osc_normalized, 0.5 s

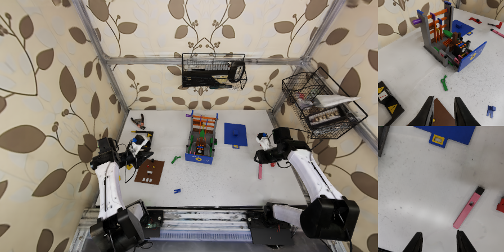R 258 -287 148, 30 18 -94, 20 -97 -12, 38. L 246 267 236, 56 -69 -46, -78 -63 -1, 26. Camera -127 70 889, 63 1 -78, 1 -100 -1

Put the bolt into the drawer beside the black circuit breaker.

[-0.132, -0.145, -0.188, -0.094, 0.313, -0.442, 0.19, -0.005, 0.000, 0.002, -0.001, 0.004, -0.004, 0.44]
